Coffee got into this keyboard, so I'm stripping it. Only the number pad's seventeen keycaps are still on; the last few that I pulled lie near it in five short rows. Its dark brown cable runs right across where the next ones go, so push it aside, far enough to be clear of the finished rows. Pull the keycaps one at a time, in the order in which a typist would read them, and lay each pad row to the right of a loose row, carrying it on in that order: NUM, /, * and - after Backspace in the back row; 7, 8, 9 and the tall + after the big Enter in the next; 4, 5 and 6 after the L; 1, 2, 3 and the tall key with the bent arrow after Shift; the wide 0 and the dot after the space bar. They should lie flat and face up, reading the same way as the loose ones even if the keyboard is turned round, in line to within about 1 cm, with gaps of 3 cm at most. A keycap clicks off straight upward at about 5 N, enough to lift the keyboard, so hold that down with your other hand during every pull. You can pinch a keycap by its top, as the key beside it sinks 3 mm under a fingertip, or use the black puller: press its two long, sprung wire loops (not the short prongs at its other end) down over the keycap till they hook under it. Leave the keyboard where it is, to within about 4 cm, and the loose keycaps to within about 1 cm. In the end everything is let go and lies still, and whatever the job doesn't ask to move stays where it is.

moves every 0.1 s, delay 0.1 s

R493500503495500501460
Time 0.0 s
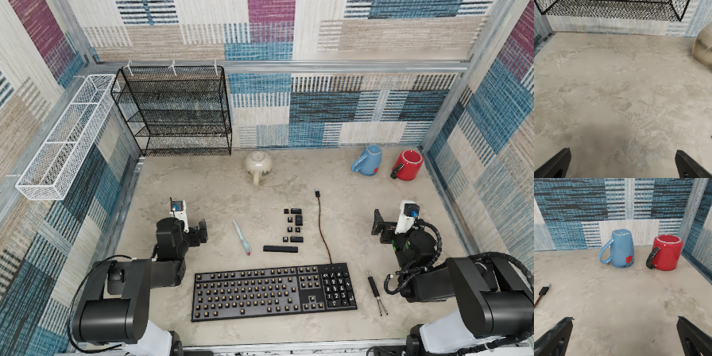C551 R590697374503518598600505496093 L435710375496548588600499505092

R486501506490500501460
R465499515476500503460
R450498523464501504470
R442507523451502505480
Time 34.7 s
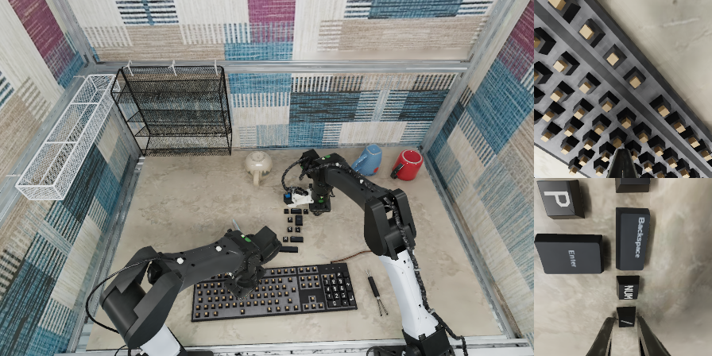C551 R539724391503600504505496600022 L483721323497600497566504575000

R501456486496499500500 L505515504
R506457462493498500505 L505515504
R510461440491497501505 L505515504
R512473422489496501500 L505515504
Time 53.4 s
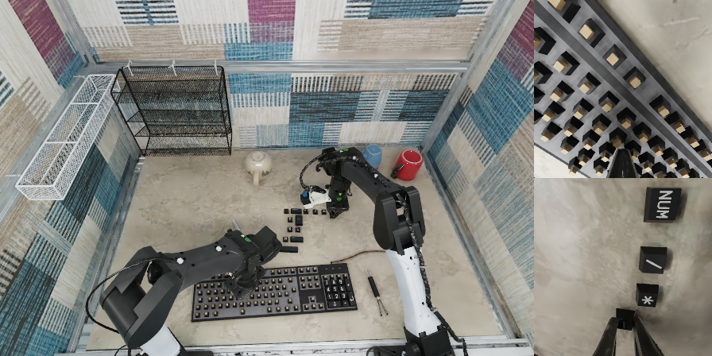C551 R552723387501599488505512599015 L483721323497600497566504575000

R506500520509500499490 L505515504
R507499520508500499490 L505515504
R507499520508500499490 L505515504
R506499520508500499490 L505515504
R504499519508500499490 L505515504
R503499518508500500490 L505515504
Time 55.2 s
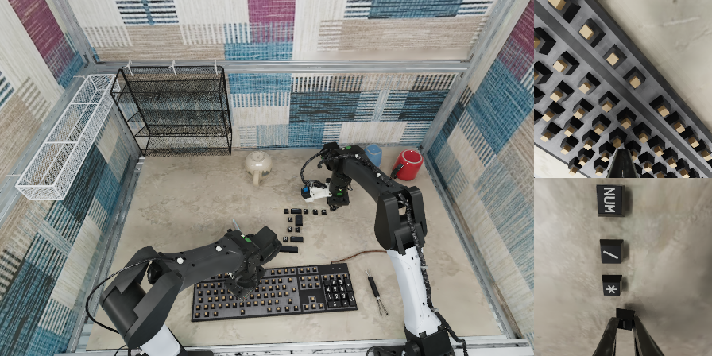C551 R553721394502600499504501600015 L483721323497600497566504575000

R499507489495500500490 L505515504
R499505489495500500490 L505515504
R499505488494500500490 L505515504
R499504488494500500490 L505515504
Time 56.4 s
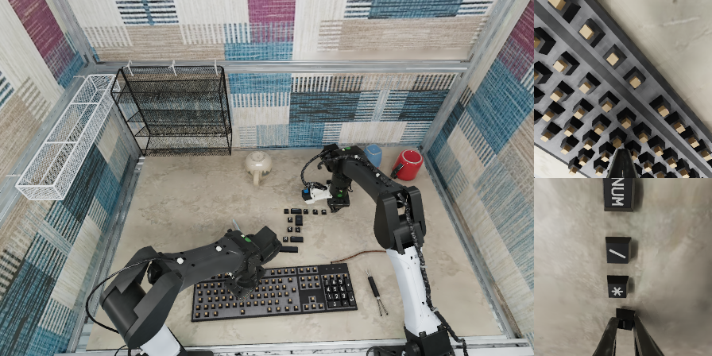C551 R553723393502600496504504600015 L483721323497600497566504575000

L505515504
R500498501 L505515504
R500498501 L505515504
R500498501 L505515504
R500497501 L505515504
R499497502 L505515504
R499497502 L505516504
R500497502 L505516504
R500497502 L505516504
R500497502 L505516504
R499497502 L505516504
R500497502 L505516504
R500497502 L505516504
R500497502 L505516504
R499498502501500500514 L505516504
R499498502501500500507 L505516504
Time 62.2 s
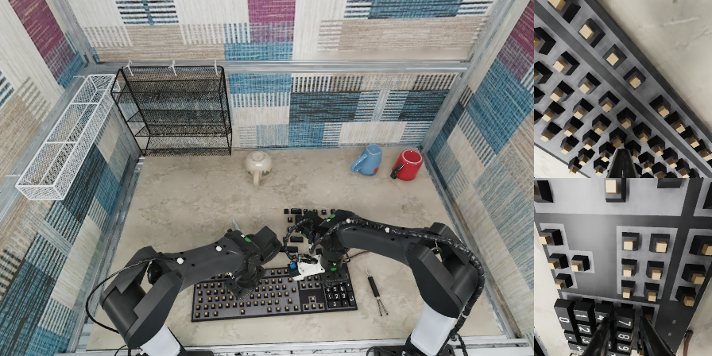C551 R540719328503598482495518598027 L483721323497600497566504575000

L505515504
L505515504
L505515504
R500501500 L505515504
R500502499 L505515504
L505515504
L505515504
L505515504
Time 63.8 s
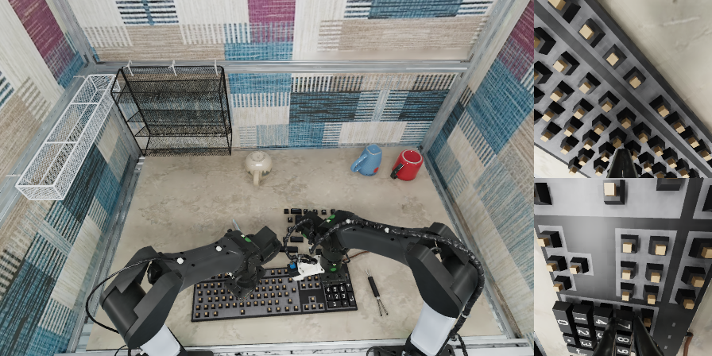C551 R539720328503598482495518598015 L483721323497600497566504575000

R500499500500500500486 L505516504
R500499500500500500486 L505516504
R499494501 L505517504
R499490502 L505517504
R499481502 L505517504
R499474502 L505517504
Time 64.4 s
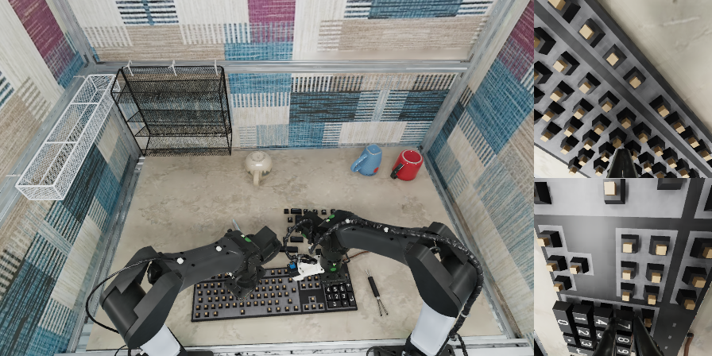C551 R539720328503598482495518598015 L483721323497600497566504575000

R499467502 L505517504
R500463501 L505517504
R501465500 L505517504
R502467499 L505517504
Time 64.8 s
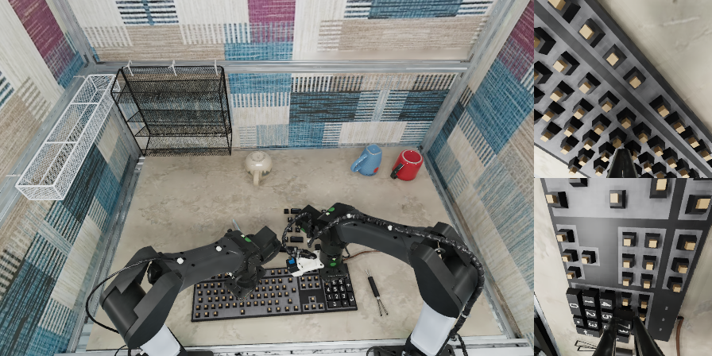C551 R539714329504598481495519598015 L483721323497600497566504575000

R501475507 L505517504
R499481515502500501490 L505517504
R496486537504502501490 L505518504
R494492556505502500490 L505518504
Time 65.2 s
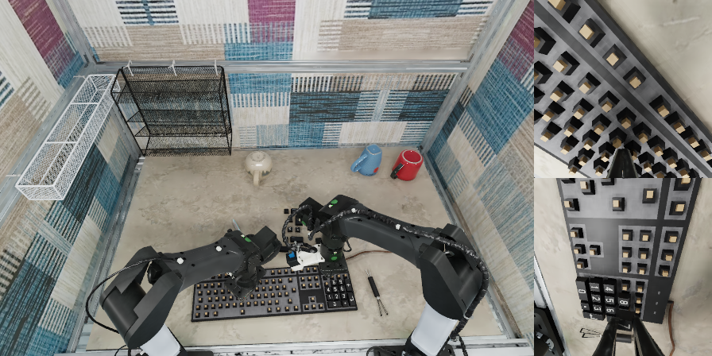C551 R538707332503598482496518598015 L483721323497600497566504575000

R494498570506502499490 L505517504
R495500573507501499490 L505517504
R496502571508501499490 L505517504
R496503570508500499490 L505517504
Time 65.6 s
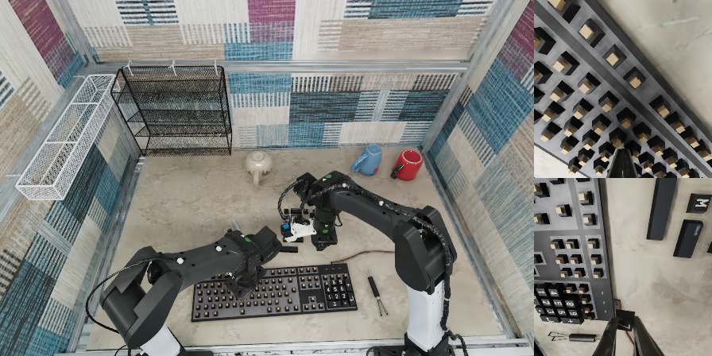C551 R535708353501599487501513599015 L483721323497600497566504575000

R497507570507501498490 L505517504
R497510571507501498490 L505517504
R500514555506500498490 L505517504
R502516537504499498490 L505517504
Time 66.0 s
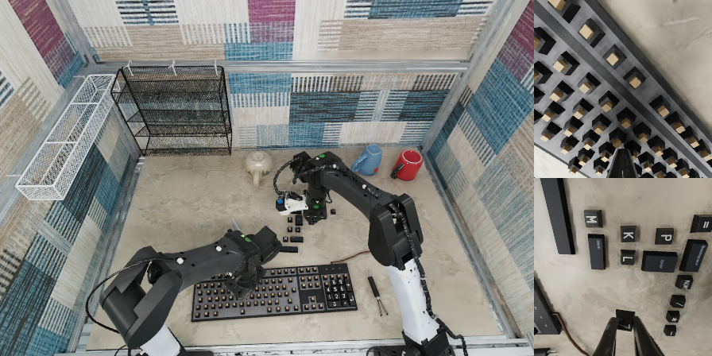C551 R531712377500600494505506600015 L483721323497600497566504575000

R504513516502498497490 L505517504
R502510510502498498490 L505517504
R502508507503498499490 L505517504
R501509508504499500490 L505516504
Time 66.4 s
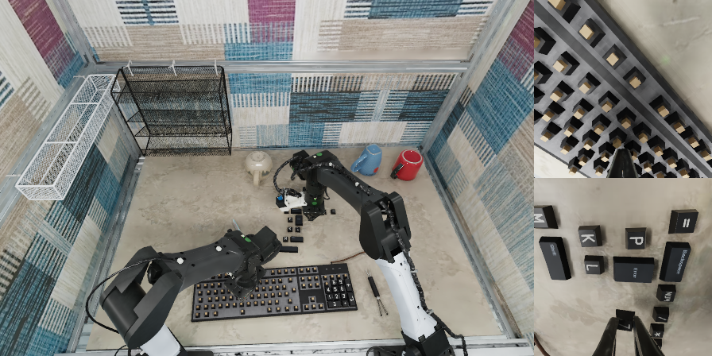C551 R532718382502600494506506600015 L483721323497600497566504575000

R501511506503498499490 L505516504
R500510507503498500490 L505516504
R499507508504498500490 L505516504
R499509506503499499490 L505516504
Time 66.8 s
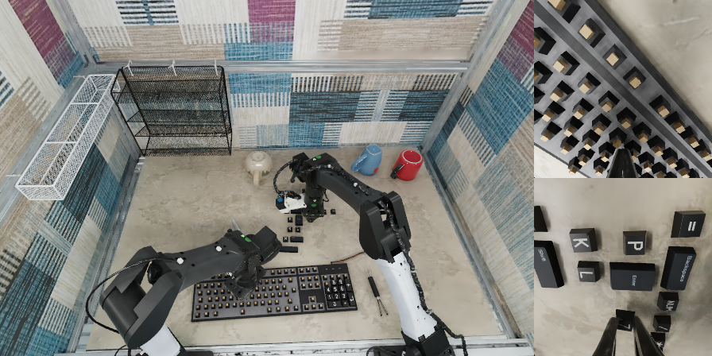C551 R532721382501600494506505600015 L483721323497600497566504575000

R499508505 L505516504
R499506506 L505516504
R500505505 L505516504
R500503504 L505516504
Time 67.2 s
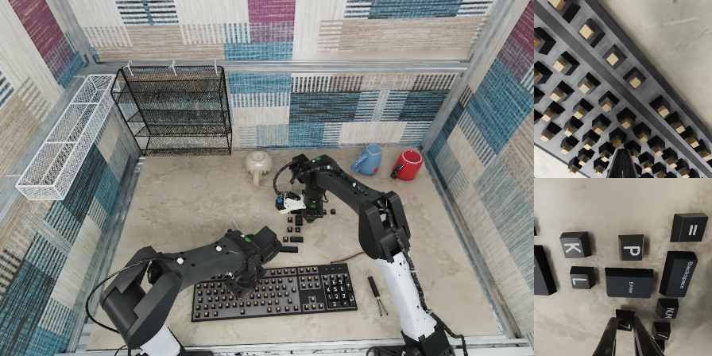C551 R532722383501600495506505600015 L483721323497600497566504575000

R500502504 L505515504
R500502504 L505515504
R500501504 L505515504
R500501503 L505515504
R500501502 L505515504
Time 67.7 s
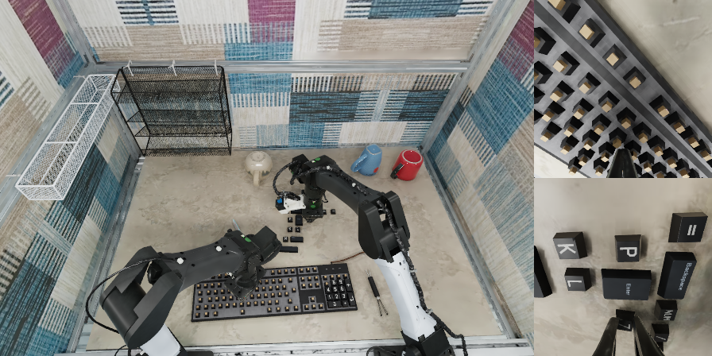C551 R532723383502600496506504600015 L483721323497600497566504575000

L505515504
L505515504
L505515504
L505515504
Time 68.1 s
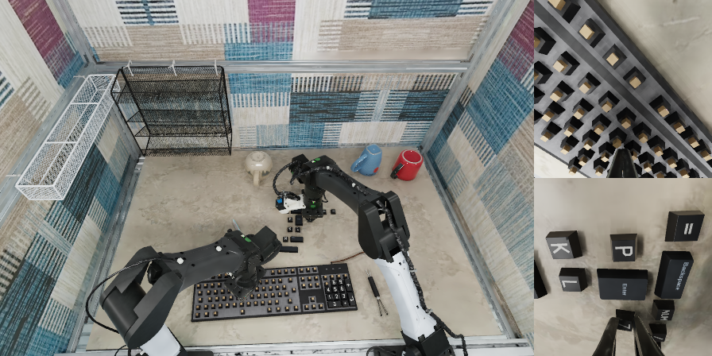C551 R532723384502600497506503600015 L483721323497600497566504575000

L505515504
R499500499500499501514 L505515504
R499500499500499501507 L505515504
R499500499500499500505 L505515504
L505514504
R499498500 L505515504
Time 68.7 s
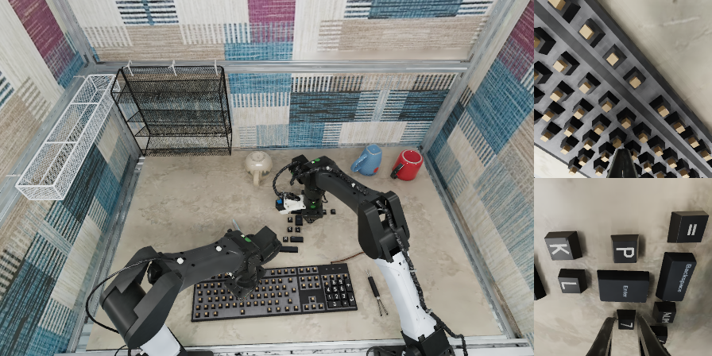C551 R532724384502600497505503600022 L483721323497600497566504575000

L505515504
L505515504
R501489501 L505514504
R501479501 L505514504
R502467493498500500500 L505514504
R504459484496500500500 L505515504
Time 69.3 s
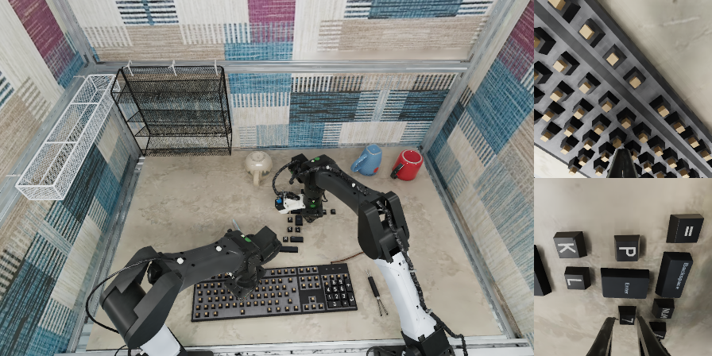C551 R532722384503600497505503600022 L483721323497600497566504575000

R511463459493499500505 L505515504
R515462439493497501505 L505515504
R516465425494497502500 L505515504
R511471429497496504500 L505515504
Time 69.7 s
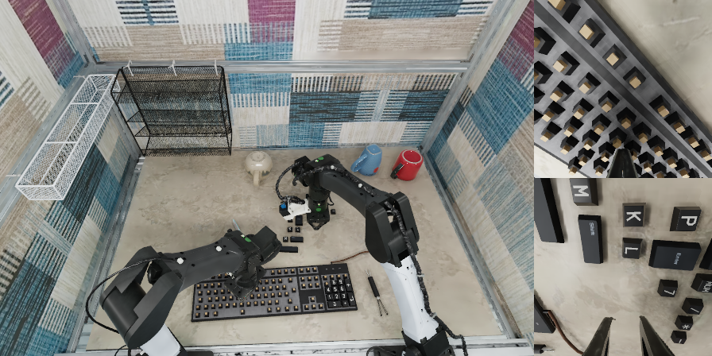C551 R537715370506599487503512599026 L483721323497600497566504575000

R509484433498497505500 L505515504
R510494434497498504500 L505515504
R511499434497499504500 L505515504
R510498434499499505500 L505515504
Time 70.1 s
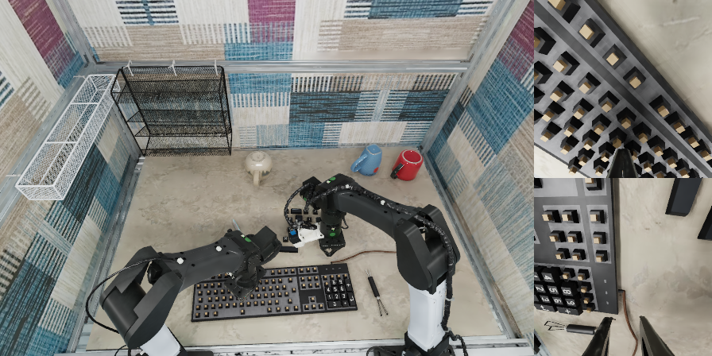C551 R542711346507598482496519598026 L483721323497600497566504575000

R506499450501500505500 L505515504
R502500465502502505500 L505515504
R497505486502503504500 L505515504
R497509495501504503500 L505515504
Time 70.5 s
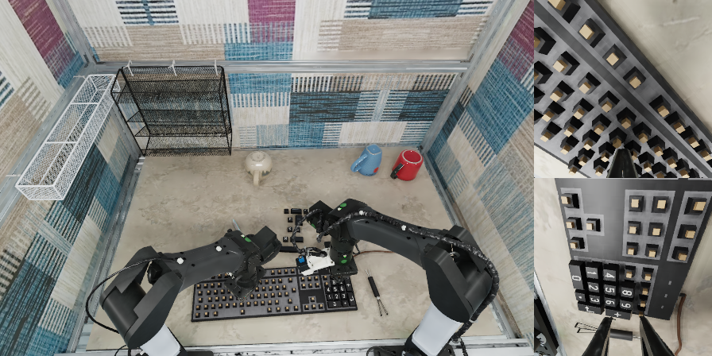C551 R546711329506598481492519598026 L483721323497600497566504575000

R496511499501504503500 L505515504
R497512500500503502500 L505515504
R498512499500503502500 L505515504
R498511499499503501500 L505515504
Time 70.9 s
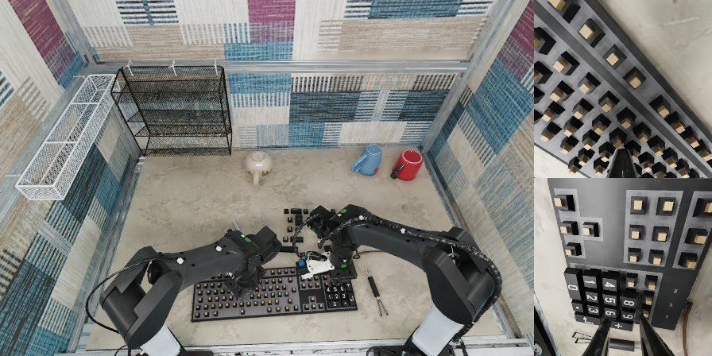C551 R545714329504598483493518598026 L483721323497600497566504575000

R499511499499503501500 L505515504
R498510499499503501500 L505515504
R499509499499503501500 L505515504
R499508499498503500500 L505515504
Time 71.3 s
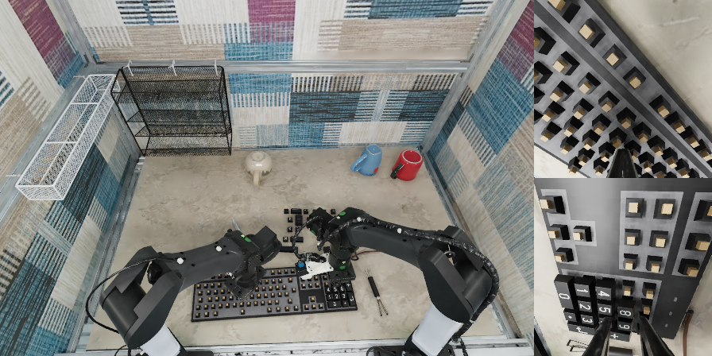C551 R545717329504599483492517598026 L483721323497600497566504575000

R500507499498503500500 L505515504
R500506499498503500500 L505515504
R500504498498503501500 L505515504
R501503498498503500500 L505515504
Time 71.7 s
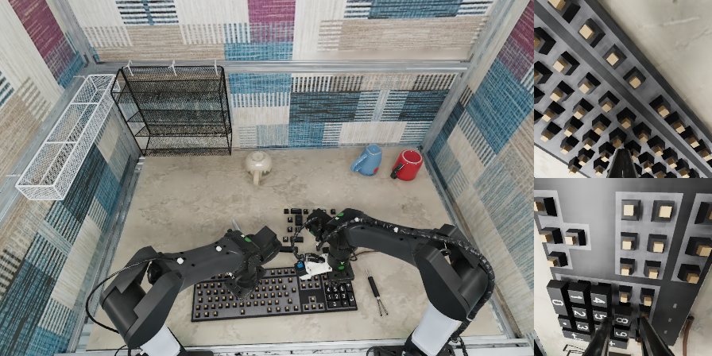C551 R544719329504599483492517598026 L483721323497600497566504575000

R501503497498503500500 L505516504
R502503497498503500500 L505516504
R502502497498503500500 L505516504
R502502497 L505516504
R501501497 L505516504
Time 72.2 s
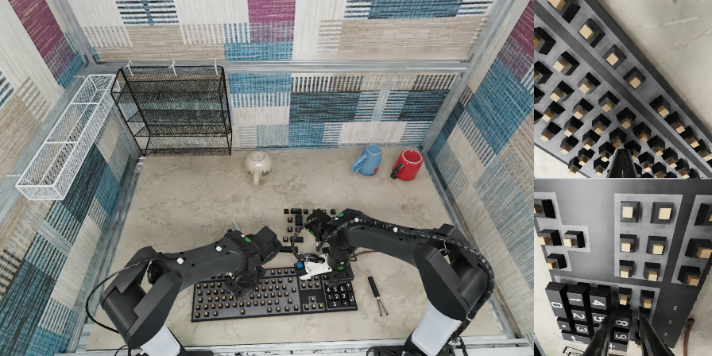C551 R544719329503599483493517598026 L483721323497600497566504575000

R501501497 L505516504
R501501497 L505516504
R501501498 L505516504
L505516504
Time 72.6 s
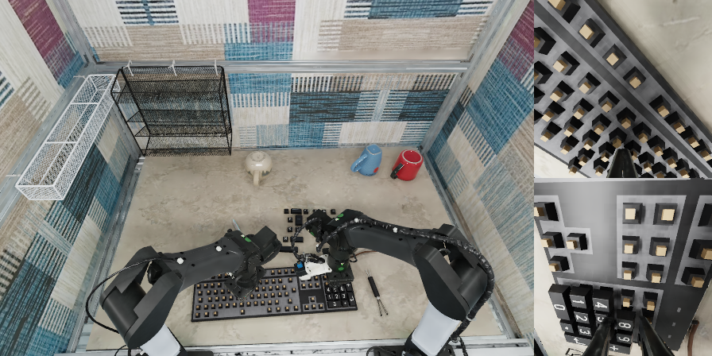C551 R544719329503598482494518598026 L483721323497600497566504575000

L505516504
L505516504
L505516504
R501499501500499500474 L505516504
R501499501500499500474 L505516504
R501499500500500500485 L505516504
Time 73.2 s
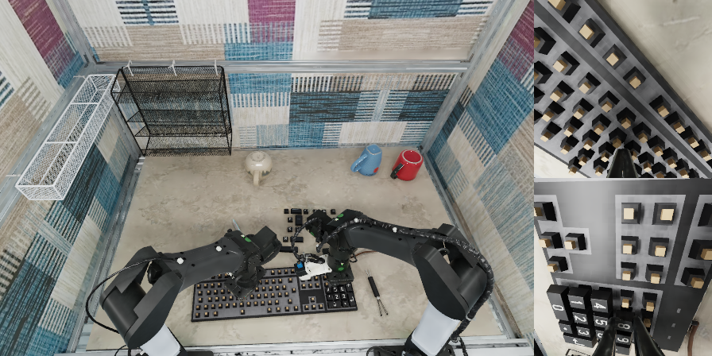C551 R544720329503598482495518598015 L483721323497600497566504575000

R500499500500500500486 L505516504
R500499500500500500486 L505516504
R500495501 L505517504
R499491502 L505517504
R499482502 L504517504
R499473502 L505517504
R499466502 L505517504
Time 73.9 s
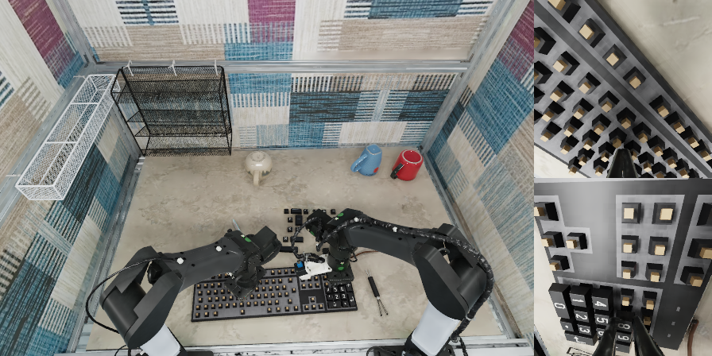C551 R544718329503598481495519598015 L483721323497600497566504575000

R499464501 L505518504
R499466501 L505518504
R499469501 L505518504
R498477508503500501490 L505518504
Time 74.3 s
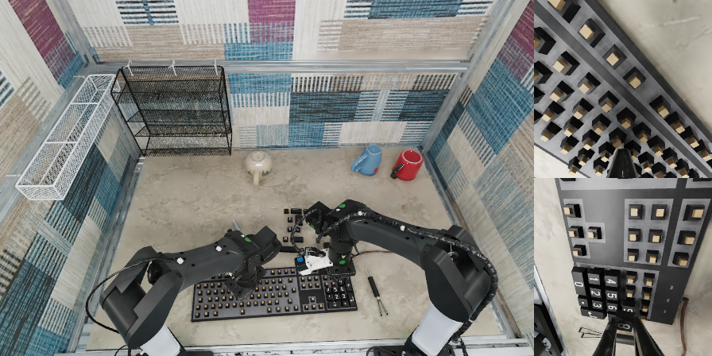C551 R544710329504598480495521598015 L483721323497600497566504575000

R497484515503500501490 L505517504
R495488534504501502490 L505517504
R495493550505502501490 L505517504
R494497560505501500490 L505517504
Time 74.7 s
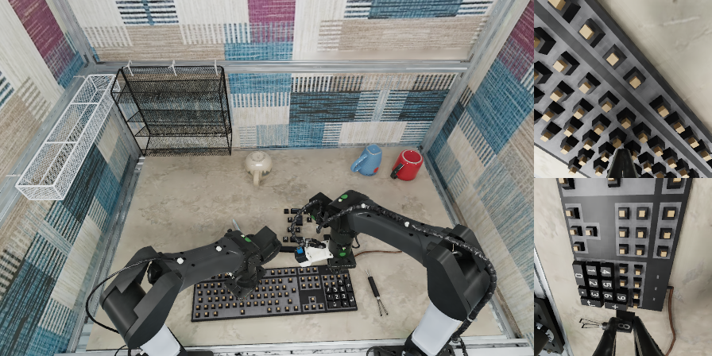C551 R543706334503598480497520598015 L483721323497600497566504575000

R494498562505500500490 L505517504
R494499561506499500490 L505517504
R495501560506499500490 L505517504
R496504560505500499490 L505517504
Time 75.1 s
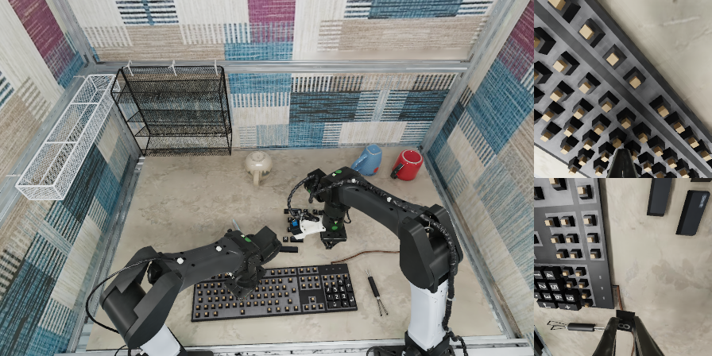C551 R541707354502599483502517599015 L483721323497600497566504575000

R496506560505500499490 L505517504
R496508560505500499490 L505516504
R497510558505500499490 L505516504
R498511545504500499490 L505516504
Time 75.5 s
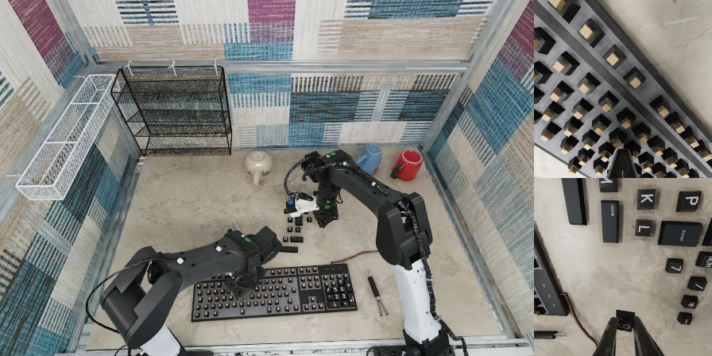C551 R539711373501599487505513599015 L483721323497600497566504575000

R500513532503499499490 L505516504
R501513514 L505516504
R500511508502498499490 L504516504
R499509506503498499490 L505516504
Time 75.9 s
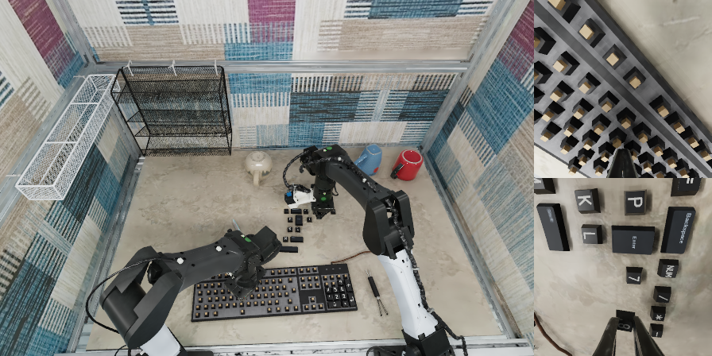C551 R539716382501599487506513599015 L483721323497600497566504575000

R499512506503498499490 L505516504
R498513506503498500490 L505516504
R497513507504498500490 L505516504
R497513507504498500490 L505515504
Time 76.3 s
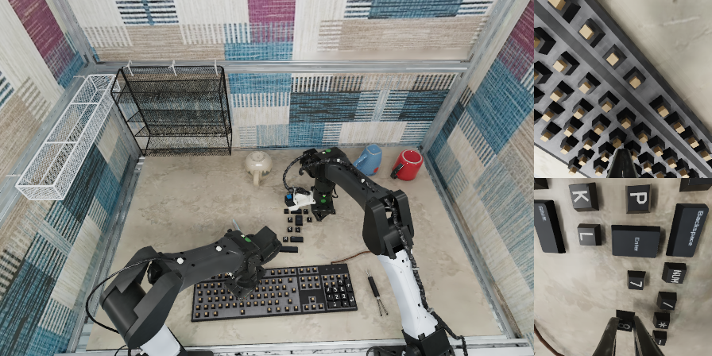C551 R539719382502599486506514599015 L483721323497600497566504575000

R496511507504498500490 L505515504
R496509507504498500490 L505515504
R495508507504498500490 L505515504
R497507506504498500490 L505515504
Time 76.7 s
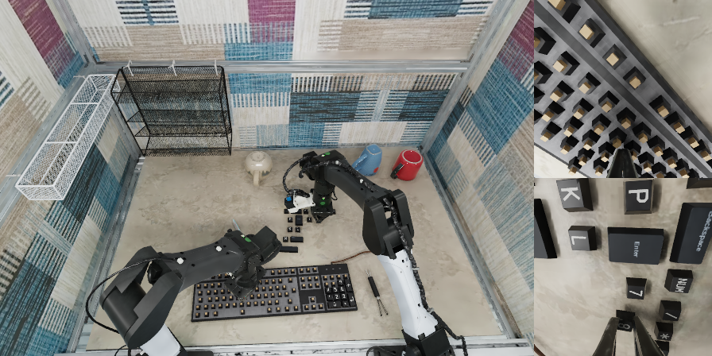C551 R539722382501599487506513599015 L483721323497600497566504575000

R497506506504498500490 L505515504
R498504506503499500490 L505515504
R497501507504499500490 L505515504
R497500507504499500490 L505515504
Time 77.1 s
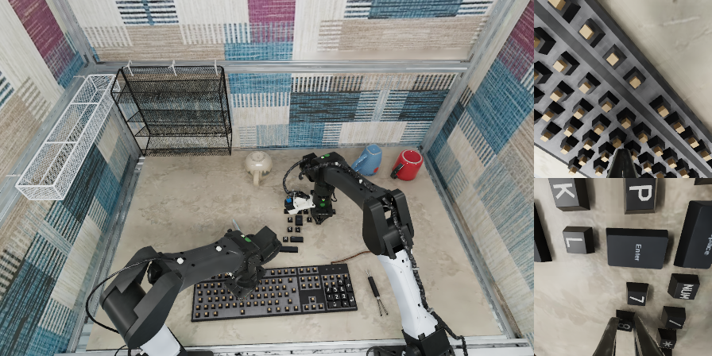C551 R539723382502599486506513599015 L483721323497600497566504575000

R497500507504499500490 L505515504
R498500506503499500490 L505515504
R498500504 L505515504
R498500502 L505515504
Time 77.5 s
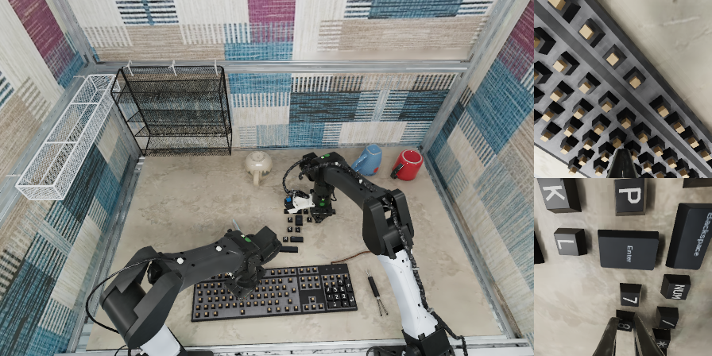C551 R539724383501599489506511599015 L483721323497600497566504575000

R499499501 L505515504
L505515504
L505515504
L505515504
L505515504
R499499500500499500514 L505515504
R499499500500499500507 L505515504
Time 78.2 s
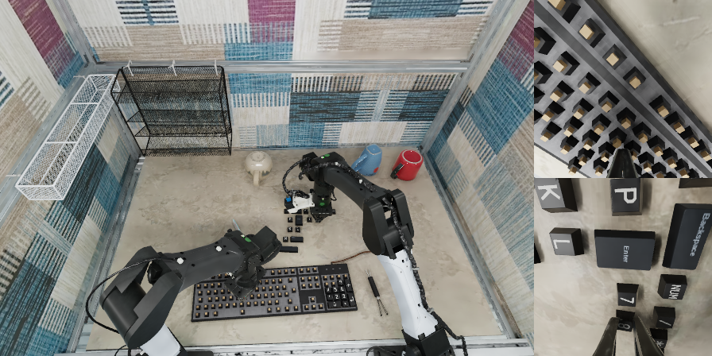C551 R539724384502599490506510599015 L483721323497600497566504575000

R499499500500500500505 L505515504
L505515504
L504515504
L505515504
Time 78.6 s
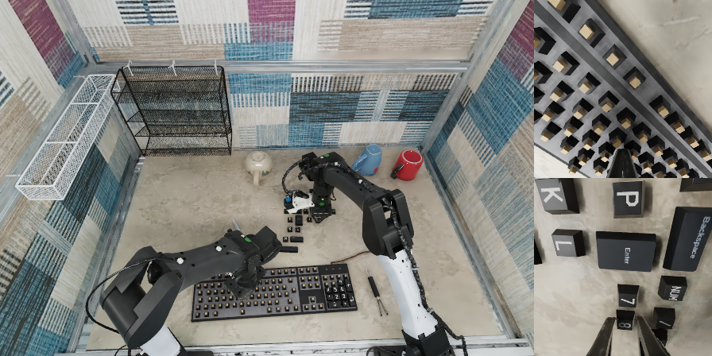C551 R539723384502599490505510599022 L483721323497600497566504575000

L505515504
R500491500 L505515504
R501482500 L505515504
R502471492499500500500 L505515504
